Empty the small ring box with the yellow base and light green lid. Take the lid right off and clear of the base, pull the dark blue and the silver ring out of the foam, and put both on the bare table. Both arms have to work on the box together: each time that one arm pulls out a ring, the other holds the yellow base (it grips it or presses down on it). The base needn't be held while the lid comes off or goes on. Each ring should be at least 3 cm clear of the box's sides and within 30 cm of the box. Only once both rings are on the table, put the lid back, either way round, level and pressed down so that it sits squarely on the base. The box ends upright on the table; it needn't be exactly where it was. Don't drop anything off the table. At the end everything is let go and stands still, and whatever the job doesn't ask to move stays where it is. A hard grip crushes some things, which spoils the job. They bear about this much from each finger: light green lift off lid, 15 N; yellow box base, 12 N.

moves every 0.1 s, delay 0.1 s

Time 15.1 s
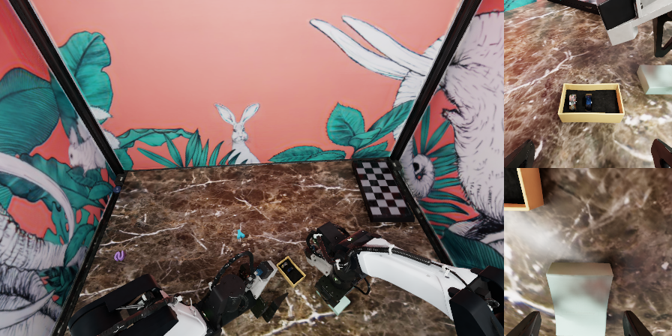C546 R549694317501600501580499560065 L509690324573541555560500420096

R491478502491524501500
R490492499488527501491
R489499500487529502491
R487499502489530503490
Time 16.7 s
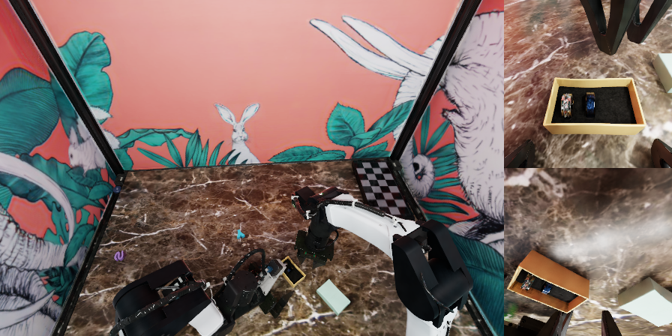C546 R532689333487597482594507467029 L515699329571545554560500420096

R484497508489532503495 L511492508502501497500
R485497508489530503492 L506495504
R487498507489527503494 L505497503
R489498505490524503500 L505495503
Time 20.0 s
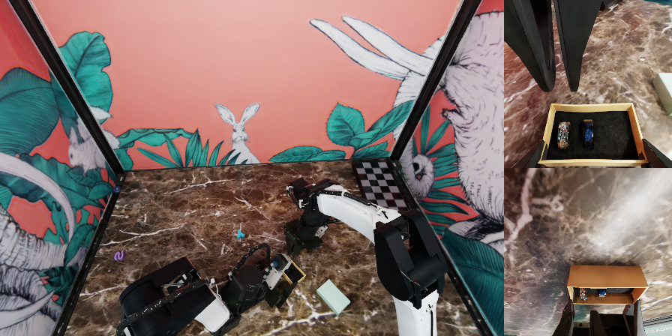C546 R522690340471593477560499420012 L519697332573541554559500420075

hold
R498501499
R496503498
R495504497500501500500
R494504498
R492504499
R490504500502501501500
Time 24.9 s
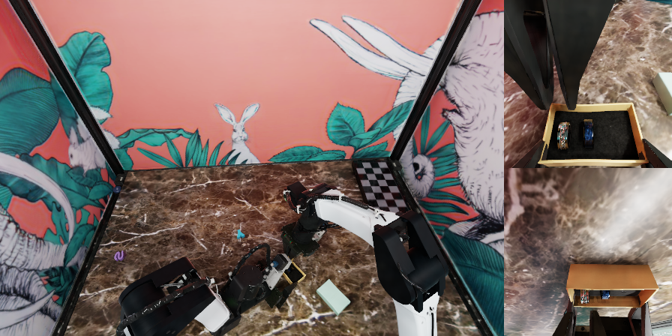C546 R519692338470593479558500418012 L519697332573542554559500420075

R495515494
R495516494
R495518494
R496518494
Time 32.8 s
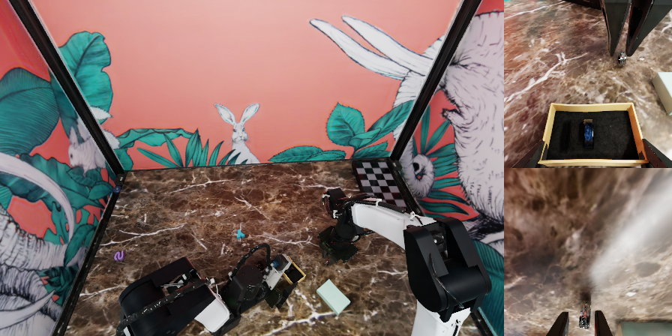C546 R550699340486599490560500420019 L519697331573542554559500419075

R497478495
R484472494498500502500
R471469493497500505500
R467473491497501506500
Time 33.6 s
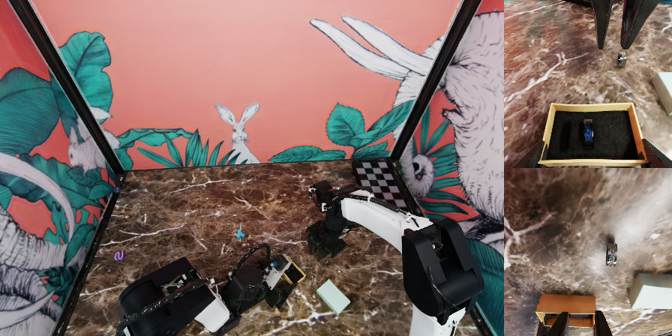C546 R538689339481597486561500421019 L519697331573542554559500419075

R459505489491504510500
R467505491493504508500
R473506493496503507500
R478507495498503505500
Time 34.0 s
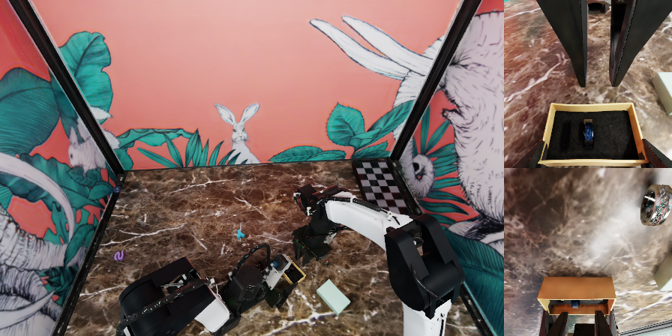C546 R527692335475594478560498420019 L519697331573542554559500419075

R482509496499502504500
R486511495499502503500
R490510494498502503500
R493510493498501503500
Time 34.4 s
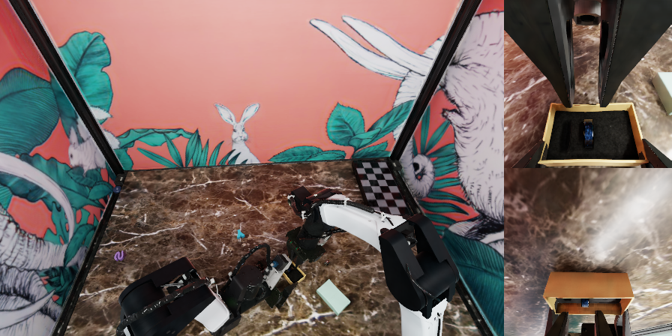C546 R523693335473594480559499419019 L519697331573542554559500419075

R493510493498501503500
R493512493498501502500
R492513492498501502500
R492511493498501502500
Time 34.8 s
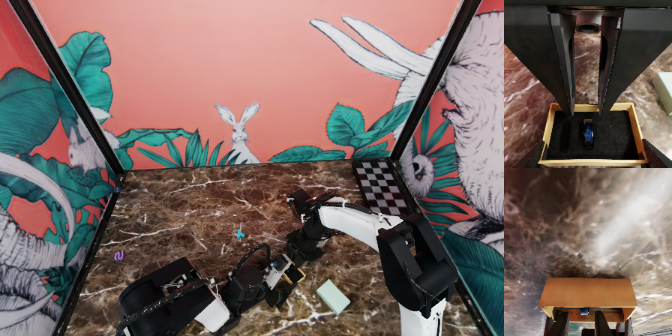C546 R523695335472594480558500419019 L519697331573542554559500419075

R494508493498501502500
R495505495498501502500
R496504494498500502500
R496504494497500502500
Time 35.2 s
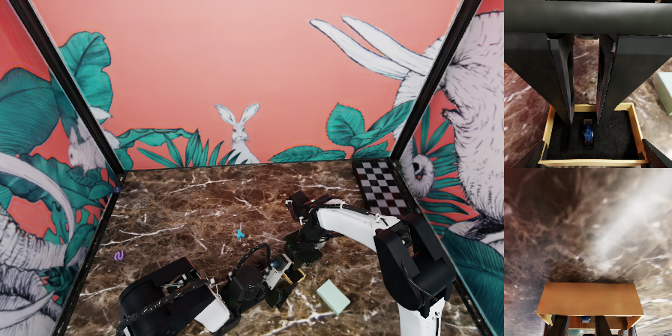C546 R522697334472594480558500419019 L519697331573542554559500419075

R496504494497500502500
R496504494
R497502495
R498501497
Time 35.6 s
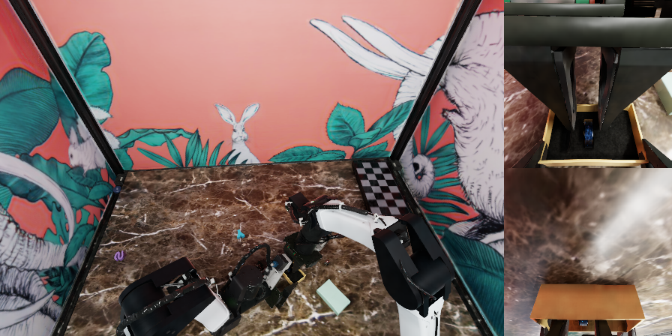C546 R521697333471593478558499419019 L519697331573542554559500419075

hold
hold
hold
hold
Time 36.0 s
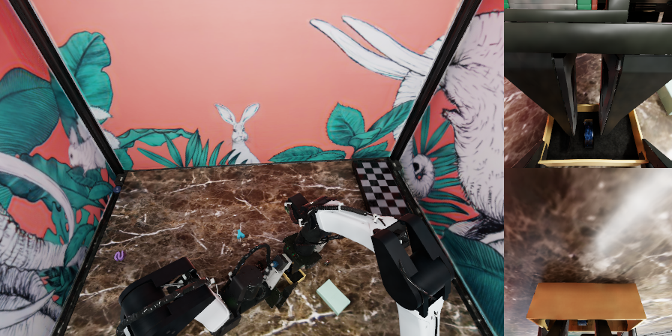C546 R521698333470593478558499419019 L519697331573542554559500419075

R501500500500500500486
R501500500500500500486
R501500500500500500495
hold
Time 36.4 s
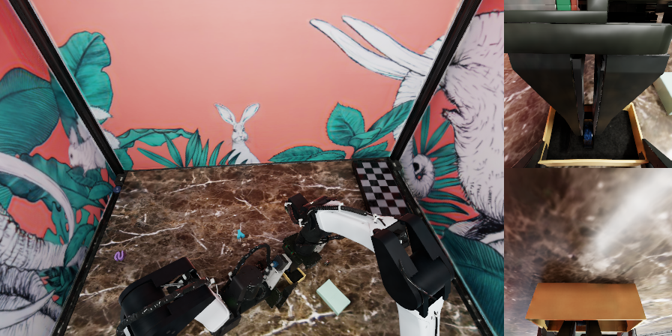C546 R521698333470593478558499419007 L519697331573542554559500419075

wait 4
R502491501
R503483502
R509472506501500499500
R514462509
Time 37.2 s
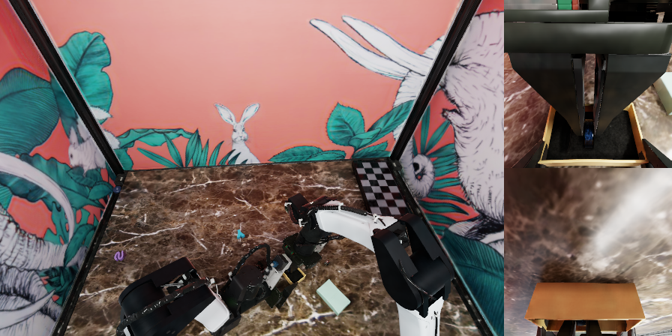C546 R521697333471593477558499419008 L519697331573542554559500419075

R527466516504499496500
R537473521507498493500
R537479519508497492500
R544485524510497488500
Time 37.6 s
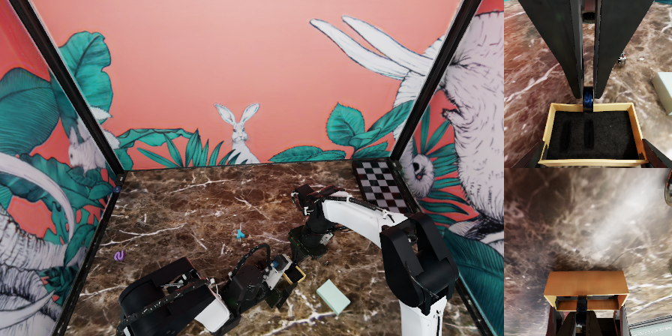C546 R526692336472593477557497418008 L519697331573542554559500419075

R543486524510496488500
R540486524511495489500
R529487519509496492500
R522495514507496494500
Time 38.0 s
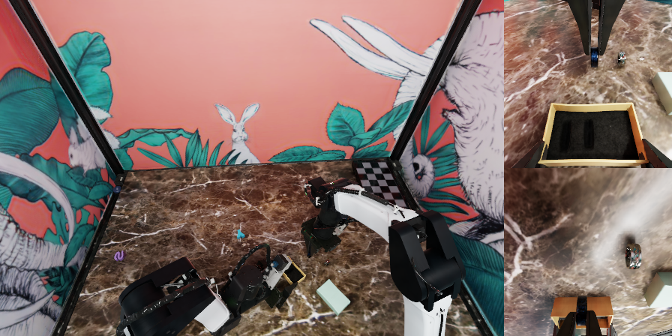C546 R538691343481597483557497418008 L519697331573542554559500419075

R516500512506496495500
R513503512506497496500
R513506511505498496500
R512508509504498496500
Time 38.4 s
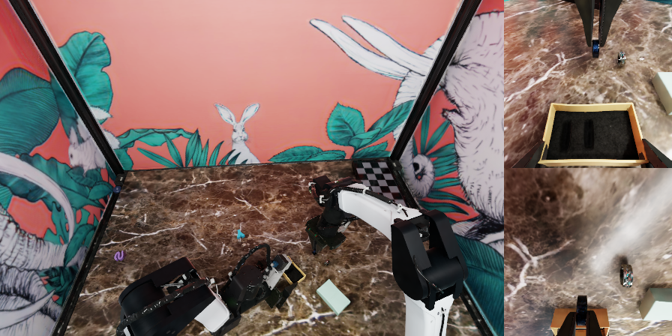C546 R541692345484598486559498419008 L519697331573542554559500419075

R510508508504498497500
R508510507503498497500
R507510507502498497500
R507510507502499497500
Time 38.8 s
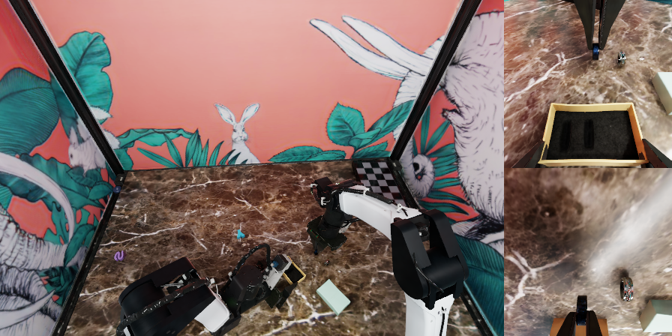C546 R543694346484598487559499419008 L519697331573542554559500419075

R507509506502499498500
R507506506503499498500
R506503506503499498500
R505501506502499498500
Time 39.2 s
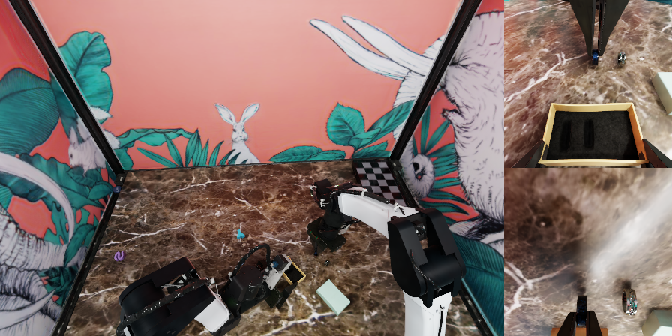C546 R543697346485598487559499419008 L519697331573542554559500419075

R505501505502499498500
R506500505502499498500
R506500505502499498500
R505500504502499498500
R503500503
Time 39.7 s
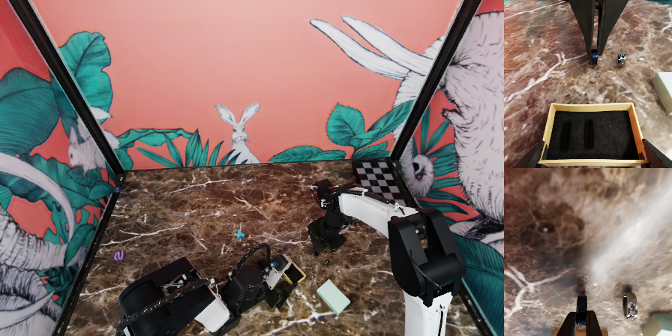C546 R544697347485598488559499420008 L519697331573542554559500419075

R501500502
hold
hold
hold
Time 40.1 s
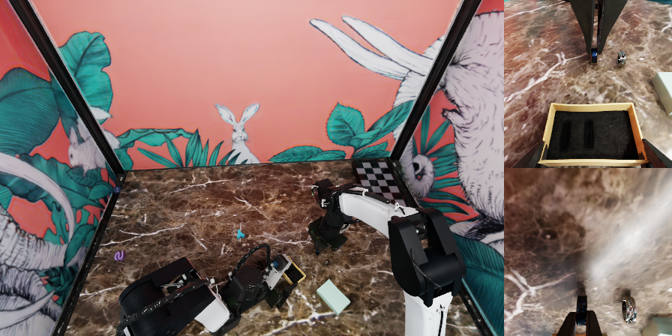C546 R545697347486598489560499420008 L519697331573542554559500419075

R499499500500500500513 L500500500500500500519
R499499500500500500513 L500500500500500500519
R499499500500500500509 L502495501502500498511
L505489504503499496500
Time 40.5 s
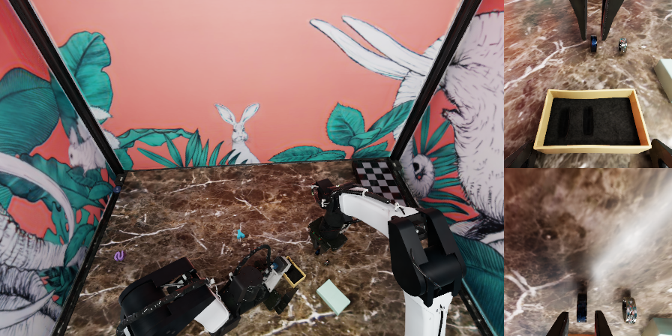C546 R545697347486598489560499420019 L517700330572546552559500419093

L505489504503499496500
L504489504503499496500
R500487500 L495486497503500496500
R500476500 L485484490503500496500
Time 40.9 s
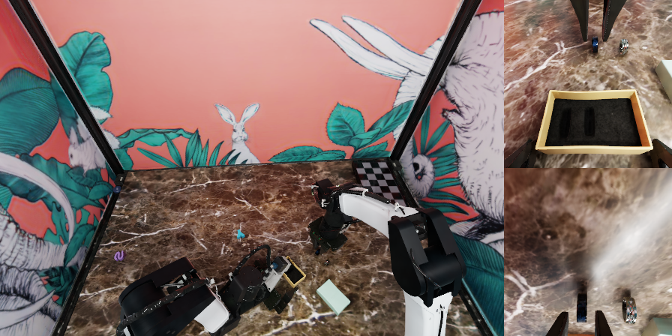C546 R545697347486598489560499420020 L517699330572545553559500420094

R502470490501500499525 L474480482502500497500
R505469477502500497525 L471472480503500496500
R507471470502500496513 L476469483503500495500
R508478461503500495524 L477469485503500496500
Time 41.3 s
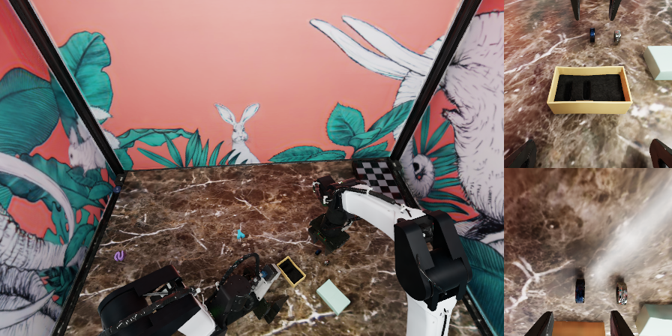C546 R546692346488599490560500420044 L509696324572545553559500419094

R508488457503501495523 L476473485502500497500
R509496452503501494512 L472477484
R507496469504502496500 L479487488
R505495478507502496519 L483494489
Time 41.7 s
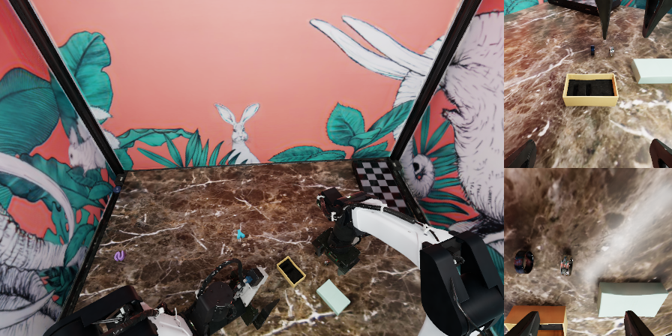C546 R549689331493599490562496421067 L502686319573539555560501420094

R504496482507502497519 L486499489498501502500
R505498478506502497510 L485500488498501503500
R504496481506502497500 L487498490
R503496487505502498500 L490498493
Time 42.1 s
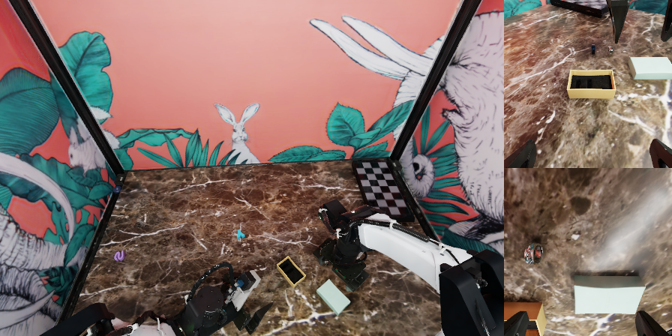C546 R551689324497600493562497422086 L498684316573539556560501420094

R503497490505502498510 L492501495
R503498491504502498510 L494504496498501502500
R503498490504502499506 L496504496
R502497491504502499500 L498503497
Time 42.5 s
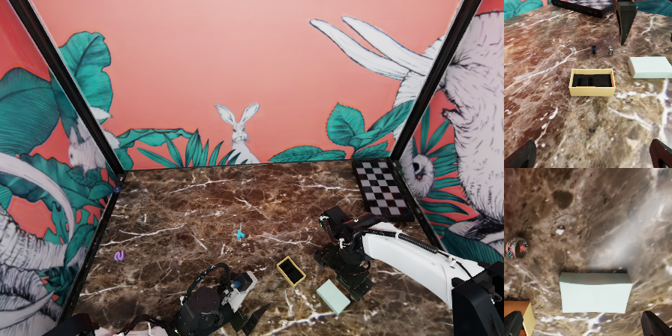C546 R551689320499600496562497421095 L496683315573540556561501420094

R502497491504502499500 L498502497
R502497491504502499500 L498501497
R502497493503502499500 L498501498
R502497496503502500500
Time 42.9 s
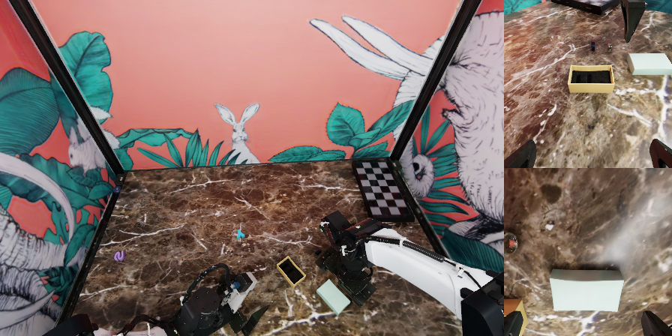C546 R552689317500600497562498421095 L496684314573541555560500420094

R501497498502502500500
R501497498
R501497498
R501497498
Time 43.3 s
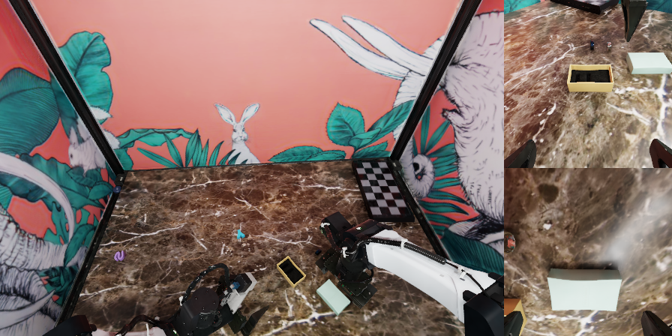C546 R552689317500600498561498421095 L496684314573542554560500420094

R501498498
hold
hold
hold
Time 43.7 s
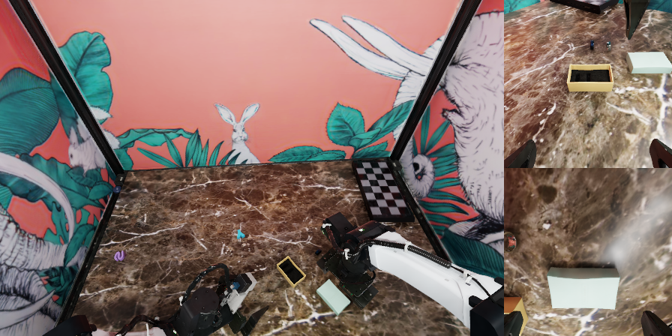C546 R552688317500600499560499420095 L496684314573542554560500420094

hold
hold
R498510499
R497518499501501500500
R498517499
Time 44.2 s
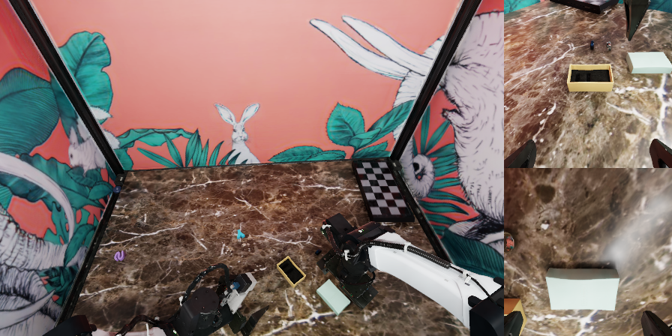C546 R552690316501600499560499420095 L496684314573542554560500420094

R497517503
R497516505
R497518504
R498518502
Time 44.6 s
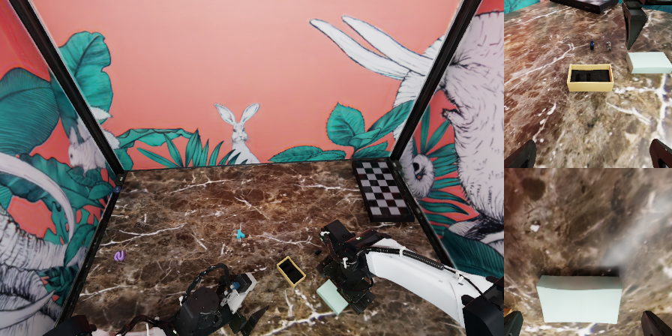C546 R552694315500600500560500420095 L496684314573542554560500420094

R498514503
R498513503
R499513502
R499514501
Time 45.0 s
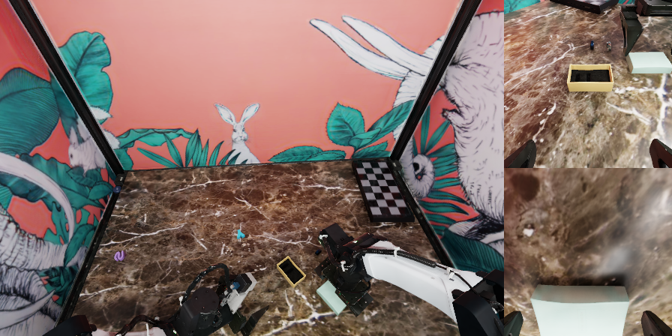C546 R552698316500600501559501420095 L496684314573542554560500420094

R500513501
R499509502
R499507501
R500505501
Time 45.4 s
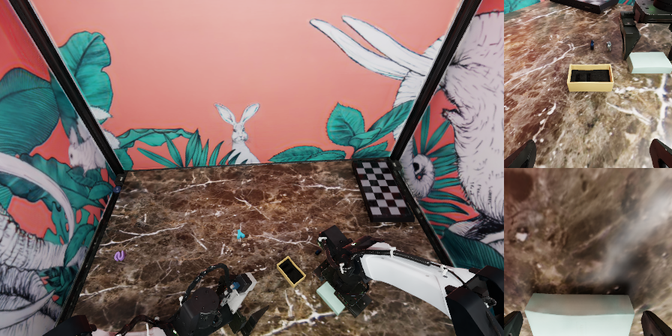C546 R552700316500600501559501420095 L496684314573542554560500420094

R500505500
R501505499
R501505499
R501504499
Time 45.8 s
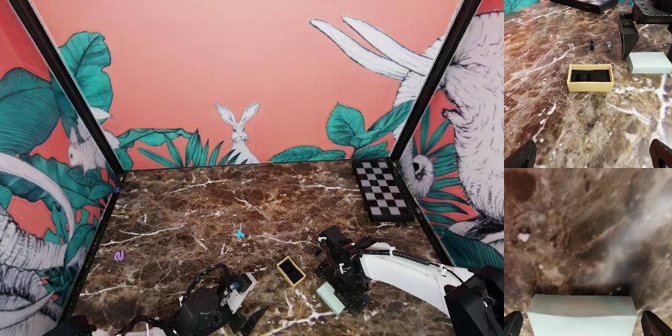C546 R551700316500600501559501420095 L496684314573542554560500420094

R500503500
R500501500
hold
hold
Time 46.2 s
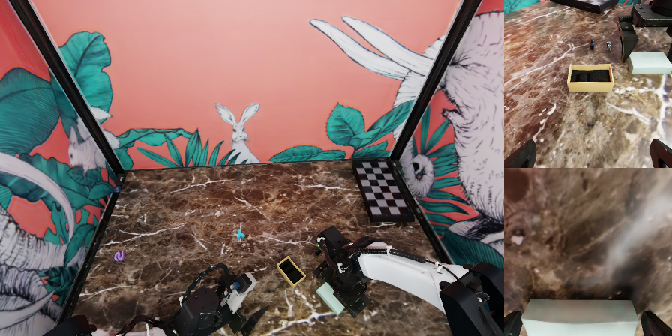C546 R551701316500600500559500420095 L496684314573542554560500420094

hold
R500500500500501500482
R500500500500501500482
R500500500500501500490
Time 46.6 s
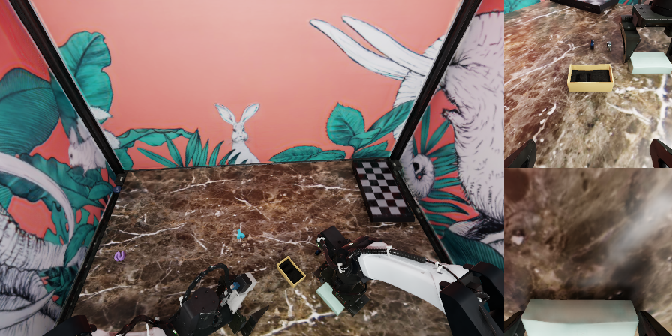C546 R551701316500600500559500419083 L496684314573542554560500420094

hold
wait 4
R500489500
R500478500
R499459500
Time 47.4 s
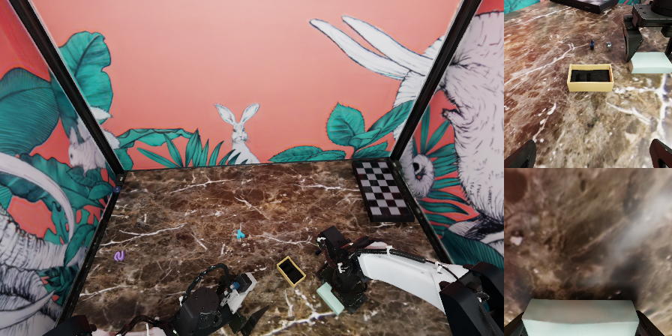C546 R552701316501600499559499419079 L496684314573542554560500420094

R497443503
R486447508505499499500
R477460509506499495500
R477477505504500494500
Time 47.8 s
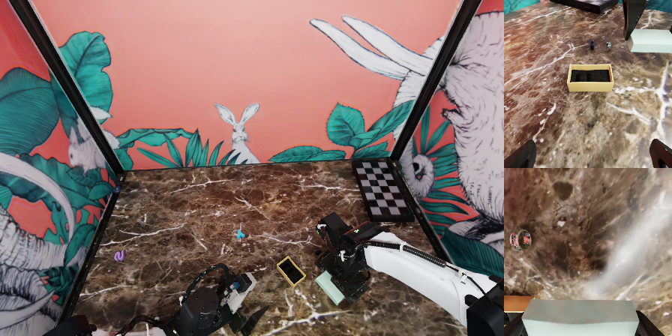C546 R548687319500600504559504419079 L496684314573542554560500420094

R474489510506502493500
R473496515508504492500
R470497519510504492500
R469496521511503493500
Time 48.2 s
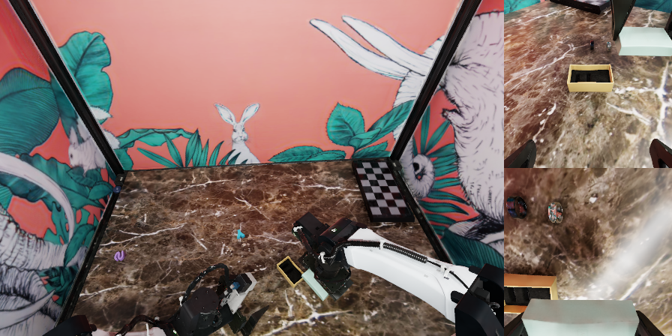C546 R538685321506599510561504421079 L496684314573541554560500420094

R475495521511504495500
R480494520510503496500
R484495517509503497500
R487495515507502498500
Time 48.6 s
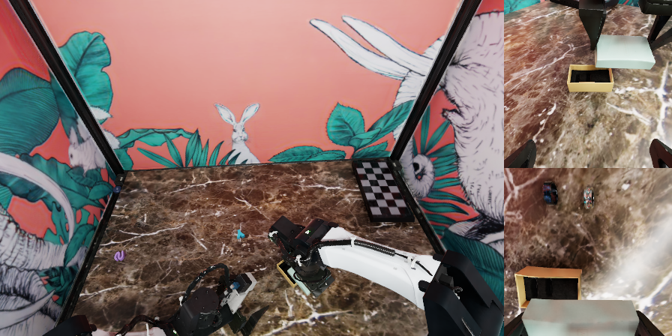C546 R530686325512598517560507420079 L496684314573541554560500420094

R489495513506501498500
R489494512506501499500
R489494511506501499500
R489495510505500499500
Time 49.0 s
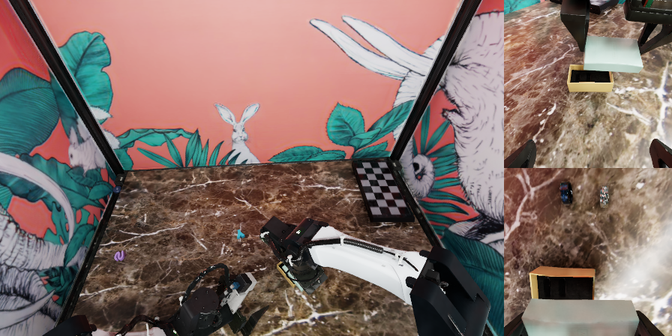C546 R527686327514597521559509420079 L496684314573541554560500420094

R489495510505500499500
R490496510504500499500
R492495508504500499500
R494495507503500500500
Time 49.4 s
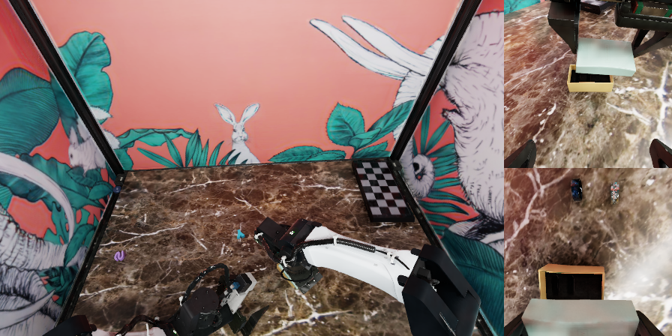C546 R524686328516596524559510420079 L496684314573541554560500420094

R496495505
R497495505
R497495505
R497495505
R497496504
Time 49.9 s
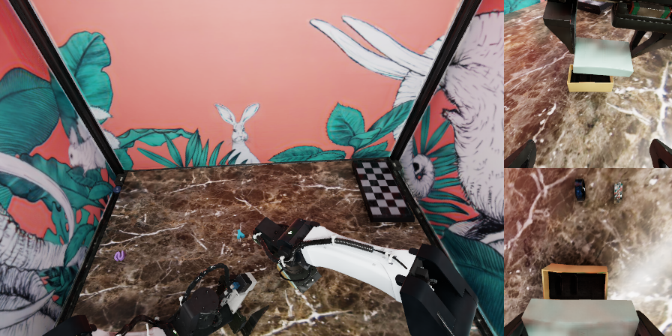C546 R524685329516596525559511420079 L496684314573541554560500420094

R498497502
hold
hold
hold
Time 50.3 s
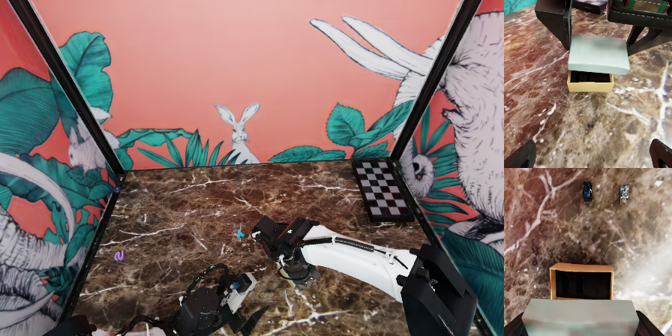C546 R523684330515595526559513420079 L496684314573541554560500420094

hold
R501507500
R501512501
R501512501
R502515500500499499500
R503515500
R503516499
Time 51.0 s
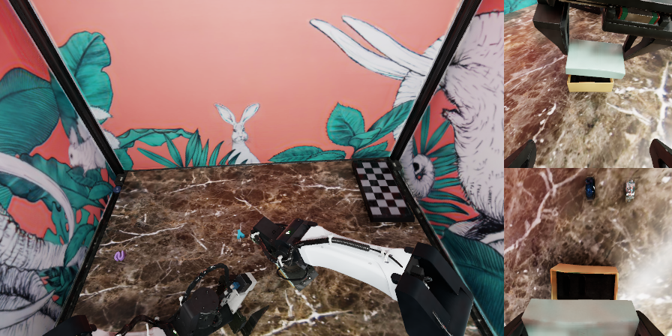C546 R522687331515595527559513420079 L496684314573541554560500420094

R503514499
R503513499
R503513499
R503514499
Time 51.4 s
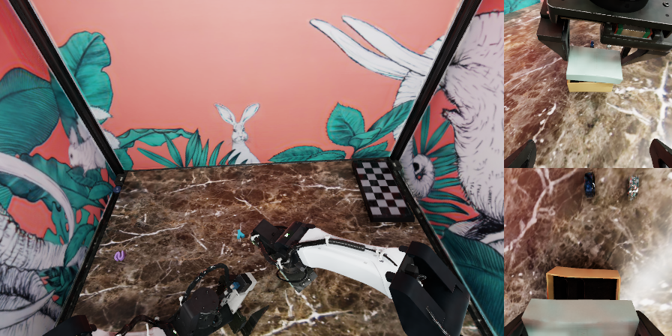C546 R522689331515595527559513420079 L496684314573541554560500420094

R503512498
R504509498
R504507498
R504506498
